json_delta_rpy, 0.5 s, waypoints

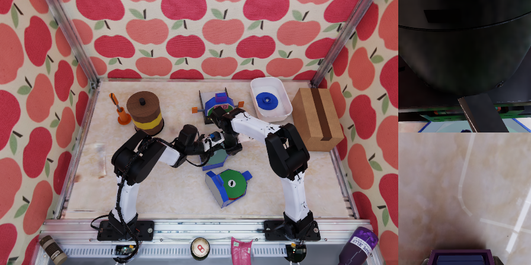R 337 -108 26, 4 -16 -99, -97 -24 0, 46. L 327 -52 54, 24 -89 -39, -97 -23 -6, 0. Camera -141 50 963, 51 -1 -86, 0 -100 1

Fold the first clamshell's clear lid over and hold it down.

{"right": {"position": {"x": 0.0, "y": 6.4, "z": 0.8}, "rotation": {"roll": -0.2, "pitch": -0.3, "yaw": 0.1}, "grip": 0.00}, "left": {"position": {"x": -8.4, "y": 7.1, "z": -21.4}, "rotation": {"roll": 2.9, "pitch": 4.1, "yaw": 0.0}}}
